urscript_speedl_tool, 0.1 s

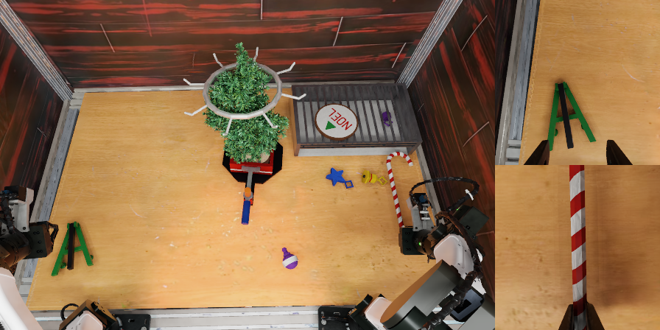R 407 880 236, -2 92 40, 100 2 2, 10. L -463 717 210, -6 82 57, 100 0 9, 42. Camera 924, -1 89 46, 100 2 0

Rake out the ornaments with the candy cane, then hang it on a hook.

speedl(in_tool([0.000, 0.000, 0.000, 0.00, 0.00, 0.00]), a=5) # right
rq_move(255) # right
speedl(in_tool([0.000, 0.000, 0.000, 0.00, 0.00, 0.00]), a=5) # left
rq_move(139) # left
